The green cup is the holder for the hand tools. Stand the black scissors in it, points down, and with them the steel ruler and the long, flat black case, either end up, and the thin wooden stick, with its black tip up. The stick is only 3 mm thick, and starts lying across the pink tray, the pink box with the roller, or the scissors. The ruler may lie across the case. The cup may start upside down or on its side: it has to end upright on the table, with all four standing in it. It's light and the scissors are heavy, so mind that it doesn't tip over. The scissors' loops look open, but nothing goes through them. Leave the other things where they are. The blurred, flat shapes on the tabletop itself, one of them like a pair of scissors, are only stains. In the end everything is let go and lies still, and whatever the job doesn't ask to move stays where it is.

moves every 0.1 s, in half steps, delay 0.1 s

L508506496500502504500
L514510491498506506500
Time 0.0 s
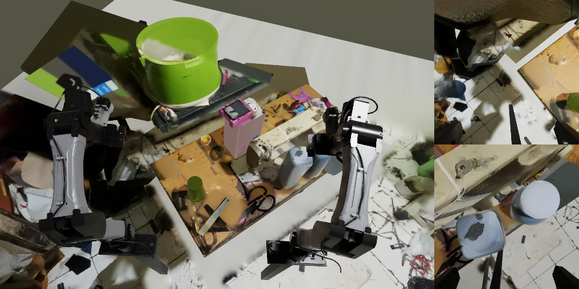C556 R588673363503590544600499495092 L412671373505589546600499491092

L533524480497512512500
L550526469499518518500
L576538456499526522500
L587542449499530524500
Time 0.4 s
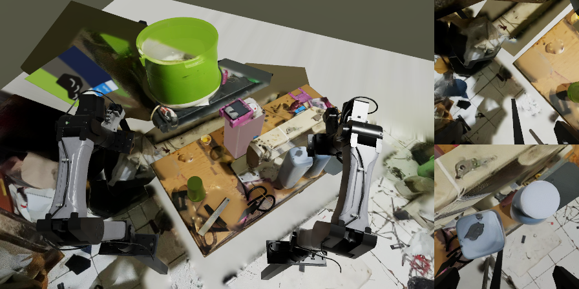C556 R588673363503590544600499495092 L419677369505591541598503480092

L600552452497536522500
L604558458493538520500
L609564470489540519500
L611570476485542517500
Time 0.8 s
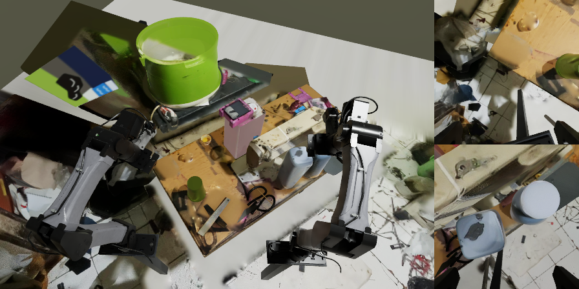C556 R588673363503590544600499495092 L438687360506594534587511453092

L614578488479546515500
L616584490473548514500
L618582492471550512500
L621578485470554510500
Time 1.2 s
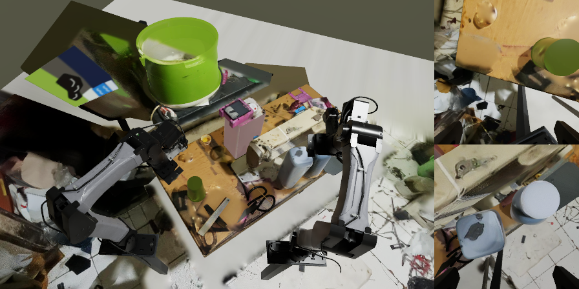C556 R588673363503590544600499495092 L457700357503598519571511430092

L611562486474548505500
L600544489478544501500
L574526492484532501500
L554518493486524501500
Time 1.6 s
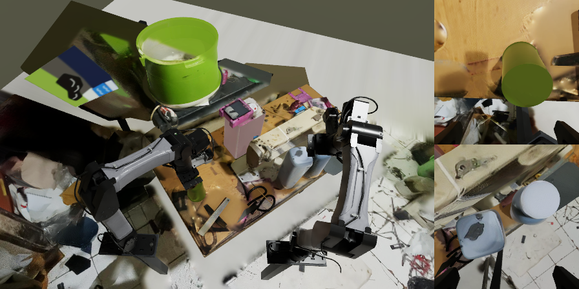C556 R588673363503590544600499495092 L472712356499600505553504415092

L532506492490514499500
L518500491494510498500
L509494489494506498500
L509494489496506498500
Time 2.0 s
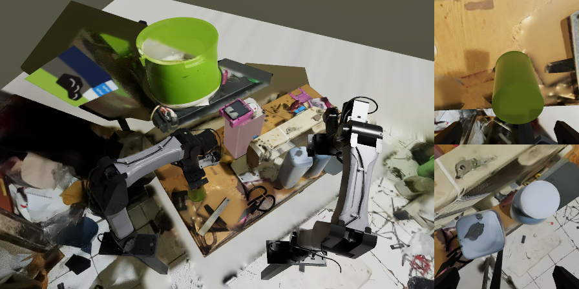C556 R588673363503590544600499495092 L477715356499600502547502412092

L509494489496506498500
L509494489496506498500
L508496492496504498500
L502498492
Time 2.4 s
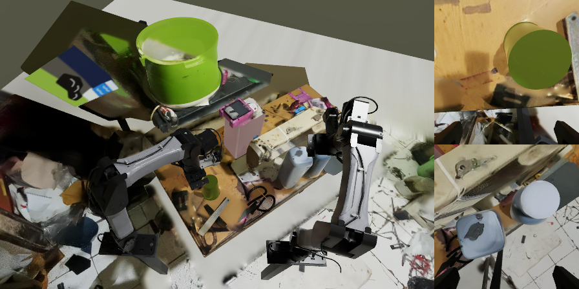C556 R588673363503590544600499495092 L478714356501600502546501411092

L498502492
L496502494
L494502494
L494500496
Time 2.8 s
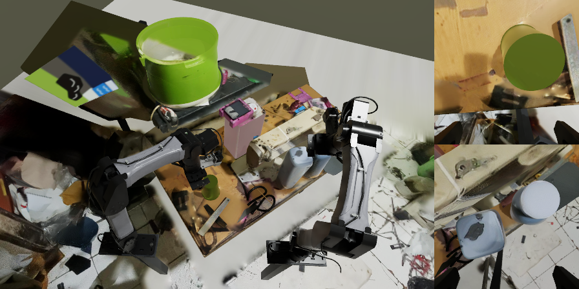C556 R588673363503590544600499495092 L479714355502600501545500411092

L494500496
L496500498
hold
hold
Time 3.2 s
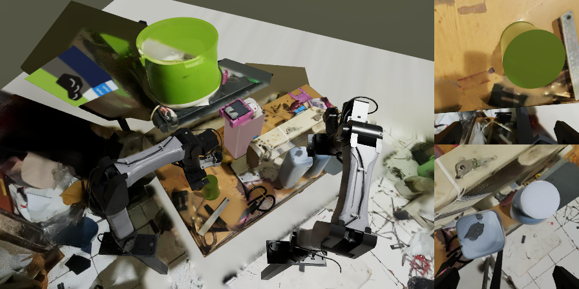C556 R588673363503590544600499495092 L478714355501600500545500411092

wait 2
L508500500
L516500501498498502500
L540500502
L558502503
L568510504500496500500
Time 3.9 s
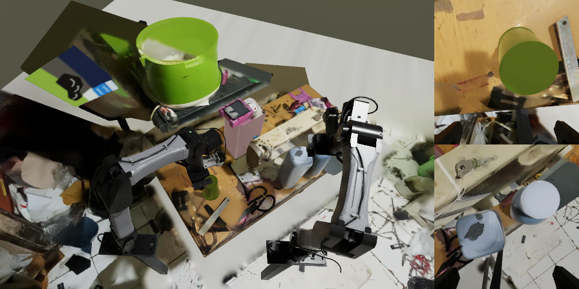C556 R588673363503590544600499495092 L482714356500600500544500410092

L568516504
L550534505502494498500
L536550506502494496500
L518560507504494496500
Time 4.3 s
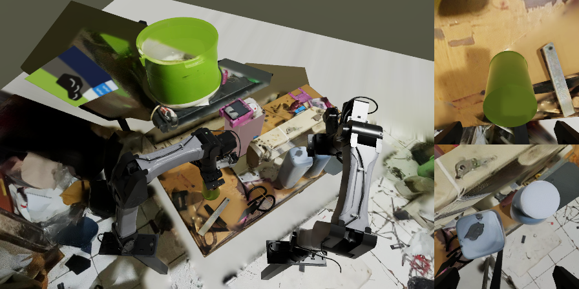C556 R588673363503590544600499495092 L492717356500600500542500409092

L512570507504494496500
L508568506502494498500
L510558505502494498500
L510542505502494498500
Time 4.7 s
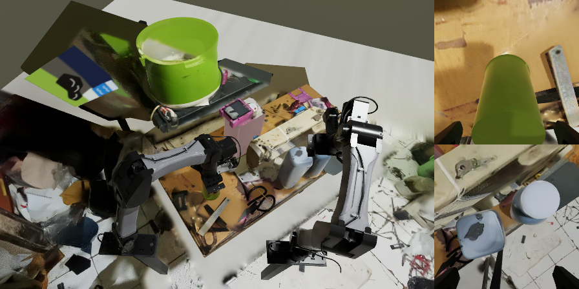C556 R588673363503590544600499495092 L492725355499600499543499410092

L506532504502494498500
L504524504502494498500
L504520502
L504518502
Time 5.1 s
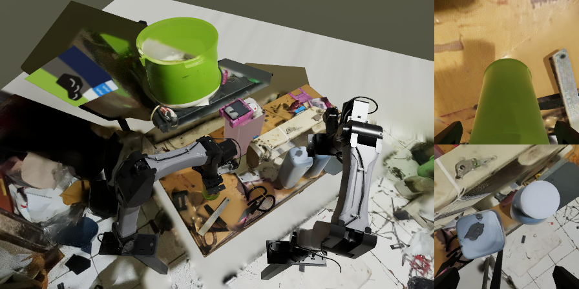C556 R588673363503590544600499495092 L493727356499600499543499410092

L504518502
L504518502
L502518502
L502514502
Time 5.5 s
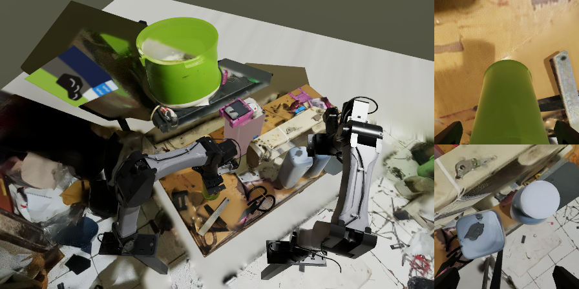C556 R588673363503590544600499495092 L493728356499600499544499410092

L504508502
L504504502
hold
hold
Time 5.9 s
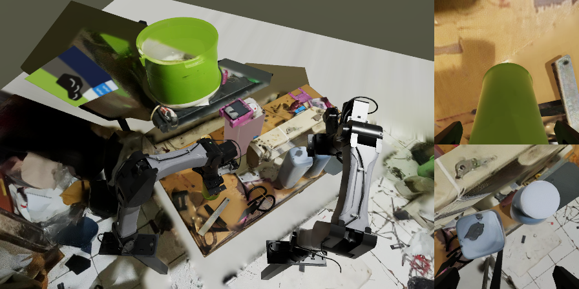C556 R588673363503590544600499495092 L493729356500600499545500411092

hold
hold
L498500500500502500460
L498500500500502500460
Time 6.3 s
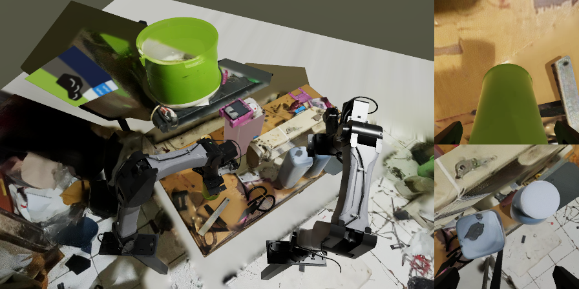C556 R588673363503590544600499495092 L493730356500600499545500411083

L498500500500502500460
L498500500500502500460
L498500500500500500460
L498500500500500500460
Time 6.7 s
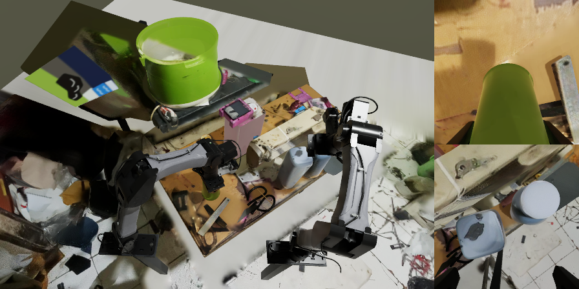C556 R588673363503590544600499495092 L493730356500600499545500411065

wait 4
R488500499500502508500 L494490496498500502490
R474500499501504514500 L492482494
R450502497504508528500 L492464494
R426502496504510538500 L492444496
R399502491505510552500 L498420500506500494490
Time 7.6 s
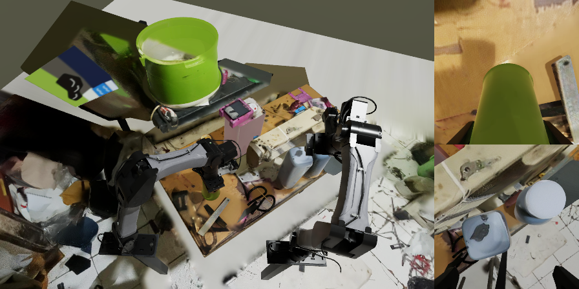C556 R585674364499590544600505493092 L493729356499600499545500411065

R381496492507512560500 L506402508513502483490
R373492493509514564500 L507394512524502469490
R370488495510516566500 L509386516534502458490
R372486499512516567500 L505394518541502450490
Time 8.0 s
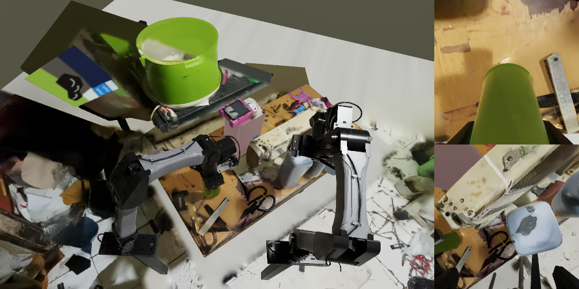C556 R568675362478587545595529490092 L493721356505600503545501411065

R372484503512516569500 L507406522547500445490
R372480505512516569500 L511416525549500443490
R372474509512518569500 L516412529553500441490
R374468511514518571500 L520404535557500437490
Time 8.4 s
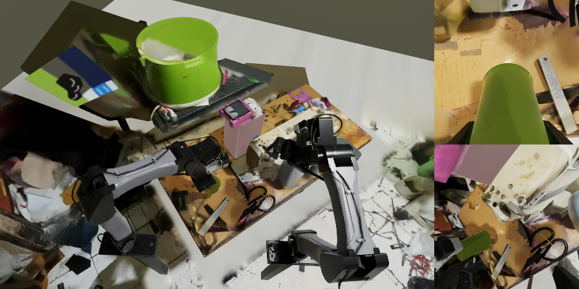C556 R549677359457576549582556486092 L489713354526595518545504411065

R377466513514518573500 L520396535559500435490
R379460513514518573500 L520390535561498435490
R379454513516518575500 L520384537560498433490
R383452512516518573500 L520380537560498433490
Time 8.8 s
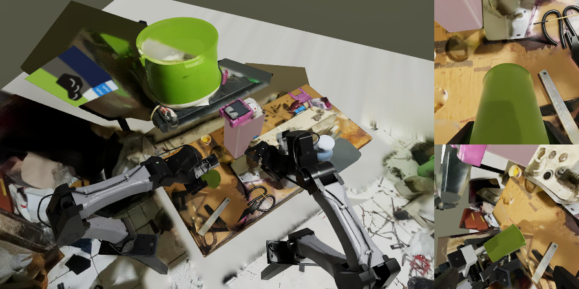C556 R529678357438559552560578483092 L487707353548581535547510412065

R388452512516520571500 L518376533560498431490
R404454511513518563500 L514368533562496430490
R418456510513516557500 L510360532562496428490
R444464509510514542500 L508352530564496426490
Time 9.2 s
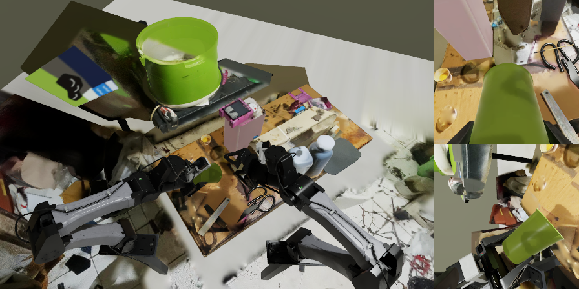C556 R510680353426541553538591482092 L486702353565559548548516414065

R460476506508510530500 L503348526564494424490
R479478511507508520500 L495348524564494424490
R489482513507508514500 L489346521562494425490
R495484512507506510500 L487354517556494431490
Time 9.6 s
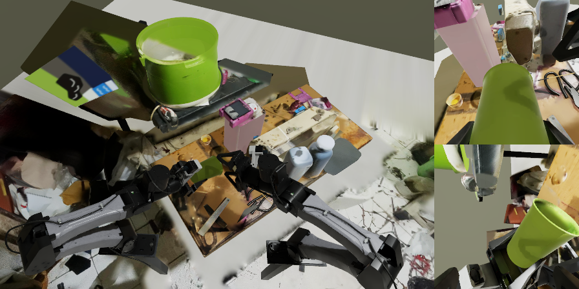C556 R504679352423531555526595483092 L486696354576532556553521417065

R497486510506504508500 L487362511553496437490
R496490508504504506500 L488374509543496446490
R496492508504504504500 L488386507538496454490
R496492506 L490406505530498464490
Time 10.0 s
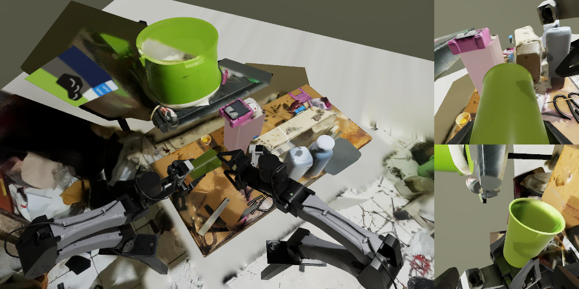C556 R504678353423529557524596484092 L484691356579509561558522422065

R498496504 L492428504524498471490
L494450504519498477490
L496462502515498481490
L496452502517498481490
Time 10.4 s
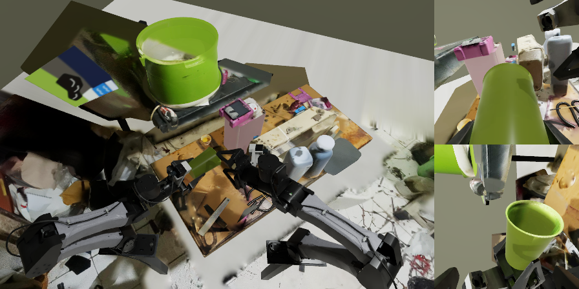C556 R504677354423527558522596485092 L484691356579504562559522423065

L496438502517498479490
L496428504519498479490
L496428504519498479490
L496430504517498479490
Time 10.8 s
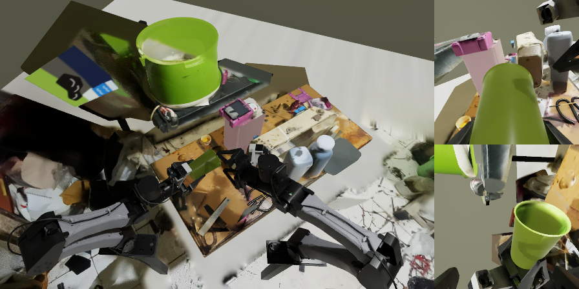C556 R504677354423527558522596485092 L484693356579504561559522423065

L496432502517498481490
L496436502515498481490
L496444502513498485490
L496452502511498487490
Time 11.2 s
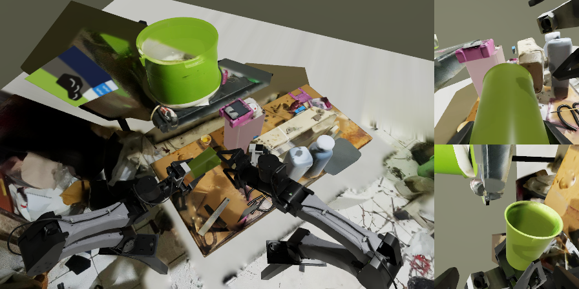C556 R504677354423527558522596485092 L484690356579499562560523423065

L498464504508498492490
L500476502504500494490
L500488502
hold
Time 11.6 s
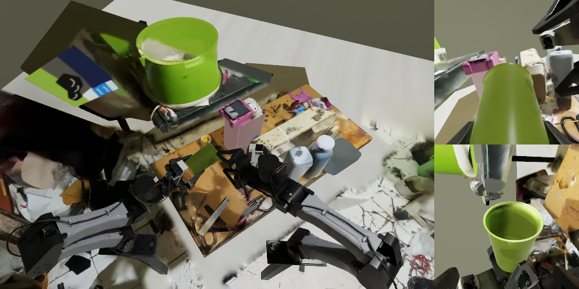C556 R504677354423527558522596485092 L484684356578493562562523425065

hold
L502504500
L502504498
L502504498
L502504498
L502504498
L502504500
L502504500
L502504500
L502504500
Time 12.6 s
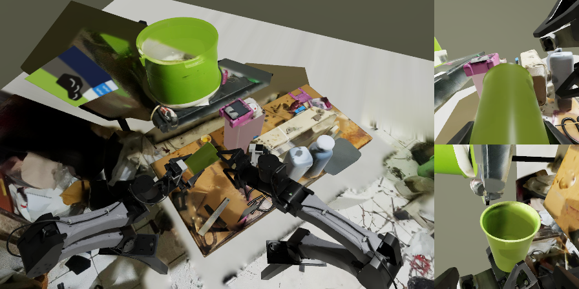C556 R504677354423527558522596485092 L484684356578492562562523425065

L500504500
R492498508502500502500 L500504500
R485496517502502504500 L500506500
R468502534504502506500 L500506500
R452500547506504508500 L500506500
R443498555507504510500 L500504500
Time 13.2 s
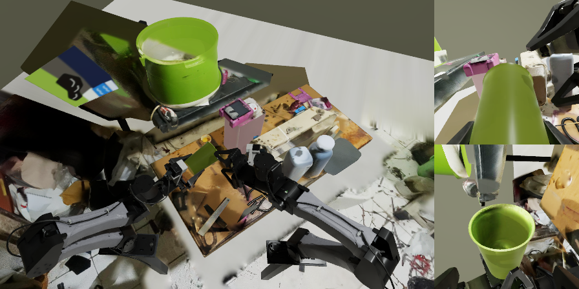C556 R501681357424530557524595483092 L484684356578492562562523425065

R437492560509504510500
R443476555511504511500
R447474549509504510500 L504492494
R464474536509504510500 L504488494504502496490
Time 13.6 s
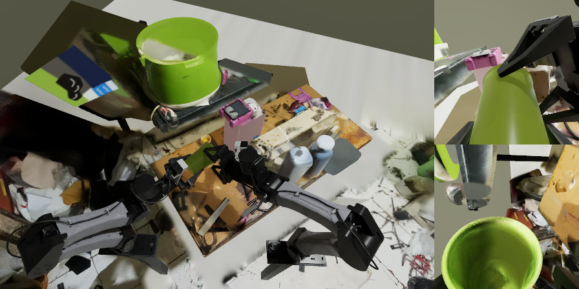C556 R492688364424532557526595481092 L483686358577495563563522425065

R475472527506504508500 L504488496504502496490
R485468519507504510500 L502488496504500496490
R489464515507504510500 L500488498
R491466515506504508500 L500490500
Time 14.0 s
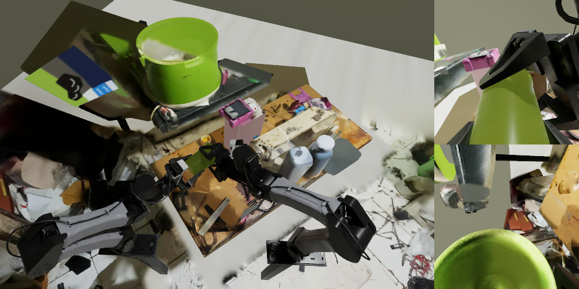C556 R489689366424532557526595481092 L483686357578495562562522425065

R493468514506504508500 L498492502
R493468514506504508500 L498494502
R493470514506504508500 L498496502
R495474512504502506500
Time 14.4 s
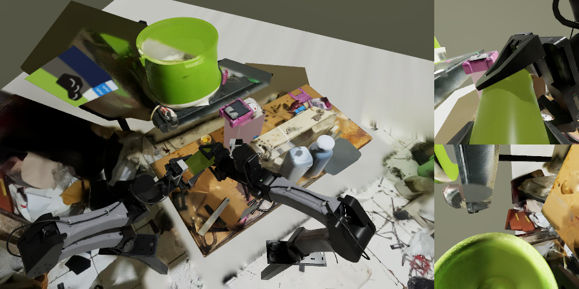C556 R489688367424531558525595482092 L484684356578493562562522424065

R496478508504502506500 L498502504
R498484504 L498506504
R500490502 L498508504
R500496500 L498508504
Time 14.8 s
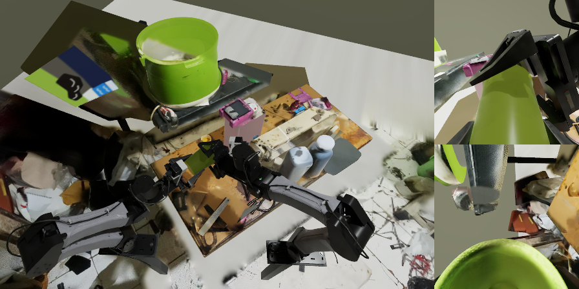C556 R488685368424528559522596483092 L484684356578492562562522424065

L498506504
L498506504
L498508502
R500500498500500500460 L498508502
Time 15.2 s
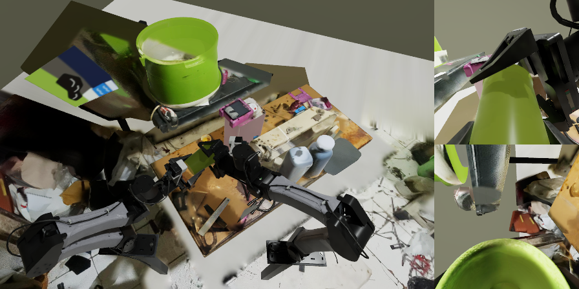C556 R488685368424527559522596484092 L484683356578492562562522425065

R500500498500500498460 L500508502
R500502498500500498460 L500506502
R502502498500500498460 L500506502
R500502498500500498460 L500506502
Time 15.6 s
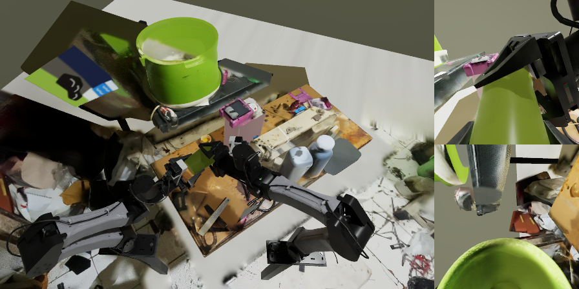C556 R488684368424527559522596484075 L484684357578492562562522425065

L500506502
L500506502
L500506502
L500506502
L500506502
L500506500
L500506500
L500506502
L500506502
L500506500
L500506500
L500506500
L500506500
L500504500500500502528
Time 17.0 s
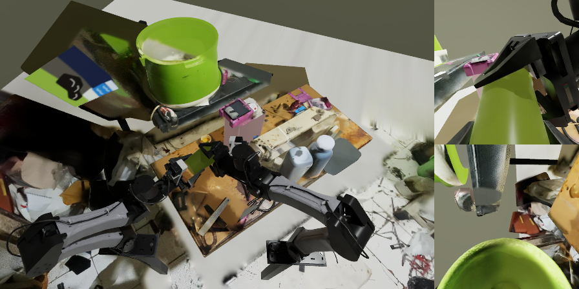C556 R488685368425527560522596484075 L484684357578492562562522425065

L500506500500500502528
L500504500500500502525
R500494502
R500490504 L500496498
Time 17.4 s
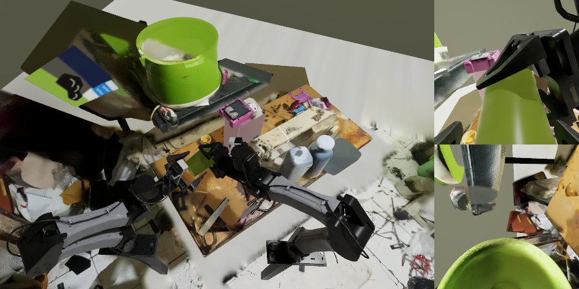C556 R488686367425529559524596483075 L483685357577494563563523425091

R500490504 L500494496
R500490504 L502496496
R502490504 L502496496
R500490504 L500496498
R500490502 L500496496
R500492502 L502496496
R500490502 L502496496
R498492500 L500496498
R498494500 L500496498
R500494500 L502496496
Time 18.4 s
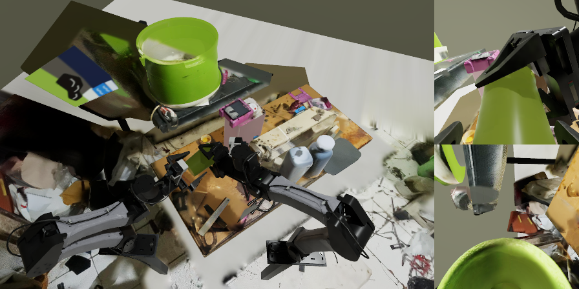C556 R488685367425529559523596483075 L483685357577494563562523425091

L502496496
hold
hold
hold
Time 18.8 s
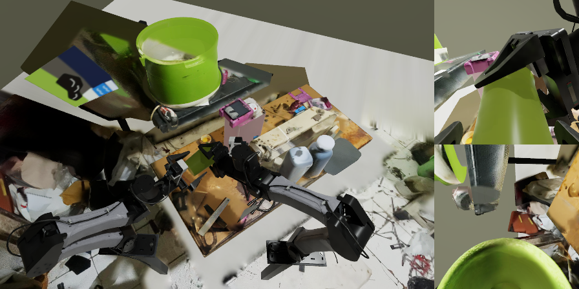C556 R488685368425528559523596484075 L484684357578493563562523425091

hold
hold
L492512494498500504500
L485520491494500506500
L471534480491500511500
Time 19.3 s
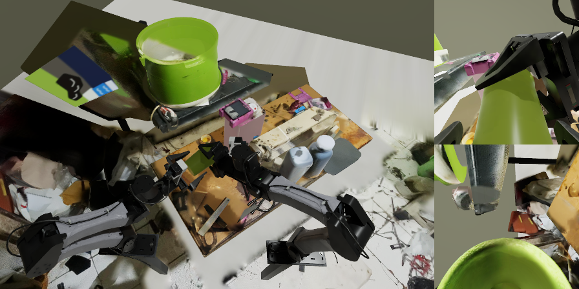C556 R488685367425528559523596484075 L483683356578491562562523425091

L462556470485500519500
L451558475477496525500
L443554485472492530500
L443530513466484536500
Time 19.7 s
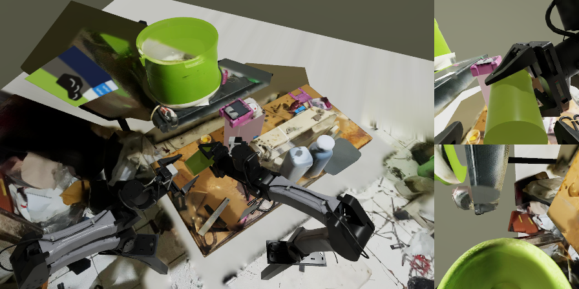C556 R488685367425528559523596484075 L476681351577491563563522425091

L444498537462476538500
L453472553464474534500
L461468554466476532500
R500506502508500494490 L474488545469482526500
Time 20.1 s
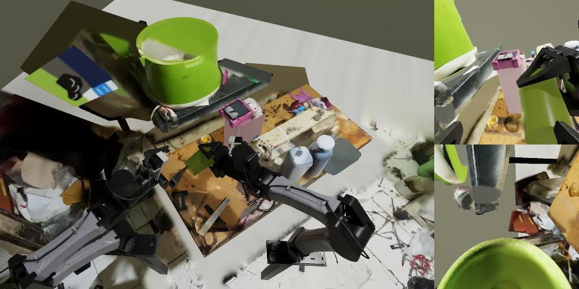C556 R488685367425528559523596484075 L467672357569503572570522432091

R498512504515502485490 L484496533475488519500
R496524504527502473490 L491510515481494513500
R494536504536504462490 L492514504487496511500
R486554503545506447490 L494516500488498509500
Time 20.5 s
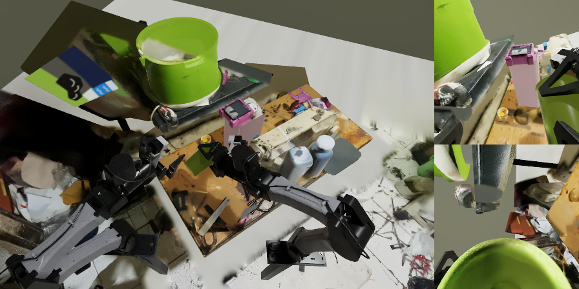C556 R488684367425527561528596492075 L465668362564513576573522435091

R484574503553508437490 L496512500490498507500
R482596505554510427490 L496508500492498504500
R488606505554512423490 L496504502494498504500
R492610502556512423490 L496504502494498502500
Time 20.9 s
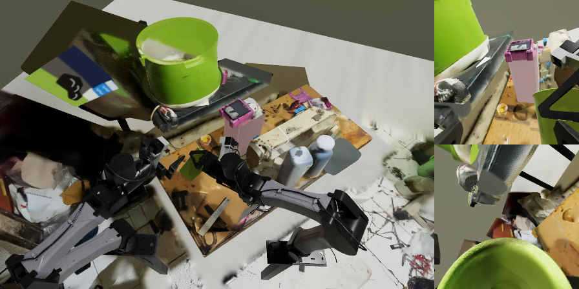C556 R482688365431527567549585517075 L465669362563516576573522435091

R496610500556514423490 L498504502
R496606500558514423490 L498504500
R498600498558514423490
R500598498556512423490
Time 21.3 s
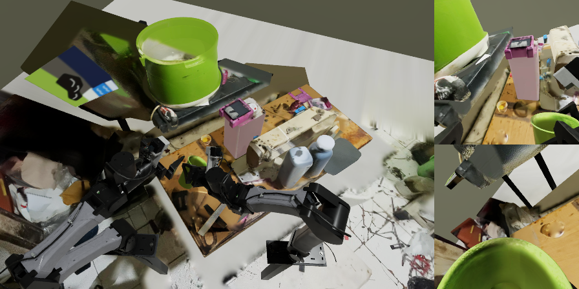C556 R476699363440528575573558537075 L464670362563519576572522435091

R502598496556512425490
R506598494548512431490
R508596492541510438490
R514580493529510450490
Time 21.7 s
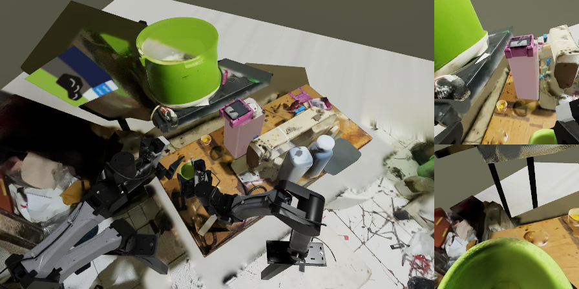C556 R471709361448524582585523547075 L464670362563519576572522434091

R518568495520510461490
R522564497511510473490
R522568497505508482490
R524580497499508482490
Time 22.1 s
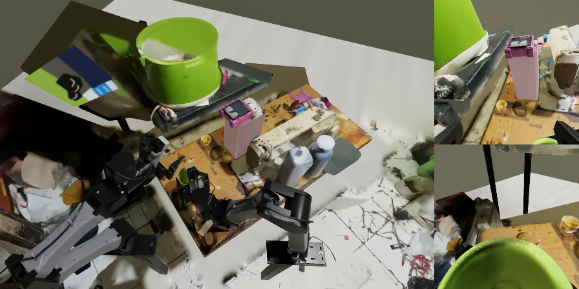C556 R470712360451521585587507548075 L464670362563519576573521435091

R526588497497506480490
R528582494497506480490
R528572494497506480490
R528564494497506482490
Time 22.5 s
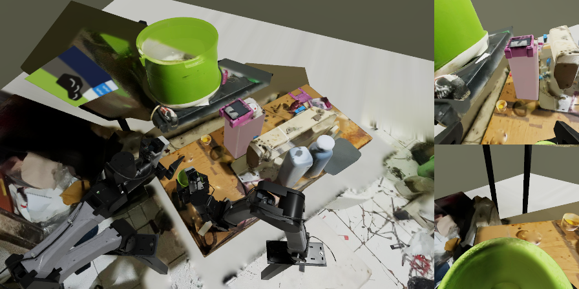C556 R470716361452520585587506548075 L464670362563519576573521435091

R528560494497506482490
R528562494497506482490
R530564494497506480490
R526556495497506482490
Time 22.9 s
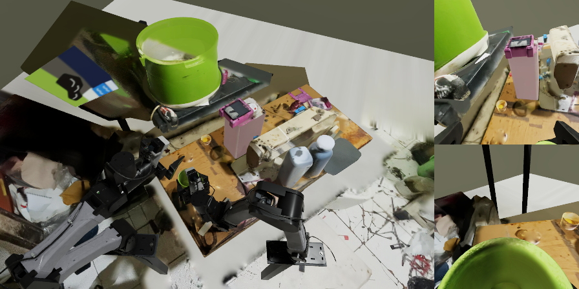C556 R471718361453521585588505547075 L464670362563519576573521435091

R516532495497504488490
R506510498
R504504500
R502504500
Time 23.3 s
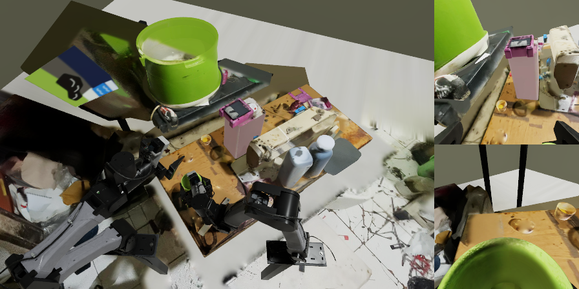C556 R473723360455524586589501546075 L464670362563519576573521435091

R502504500
R502504500
hold
hold
